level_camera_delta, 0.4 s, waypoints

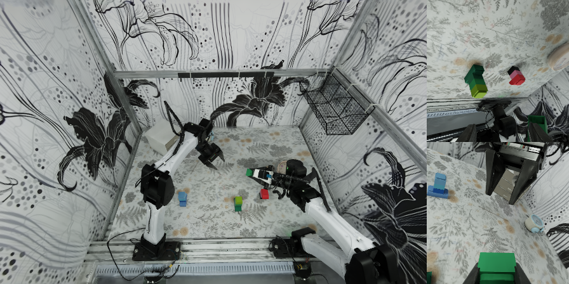R 166 686 381, -85 29 43, 27 -47 84, 31. L 20 702 443, 56 82 -16, 71 -37 60, 46. Camera 906, -1 77 64, 100 1 0

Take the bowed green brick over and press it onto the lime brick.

R480545470466502439469 L422567500521519559499
